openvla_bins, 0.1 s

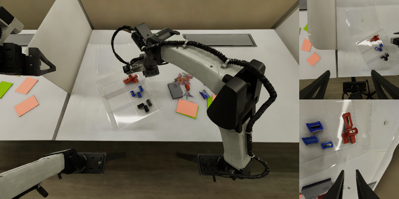R -16 -146 563, -18 8 98, -26 -97 3, 27. L -339 -95 328, 3 -5 100, 100 3 -3, 94. Camera 554, -1 -41 -91

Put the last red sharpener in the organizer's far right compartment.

136 130 128 123 131 141 71 128 128 128 128 128 128 255
